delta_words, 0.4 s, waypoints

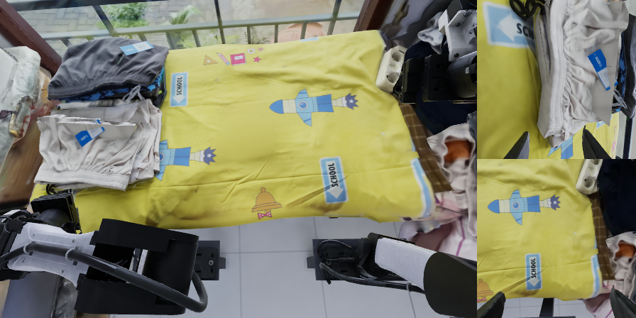R 288 404 284, 2 89 46, 100 0 -4, 92. L -455 578 143, -30 71 64, 3 -66 75, 44. Camera 724, -9 92 38, 100 9 0

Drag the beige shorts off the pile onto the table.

R right 0 L left 3 down 48 away 22 tipaway 6 cw 6 tipright 2 open 1
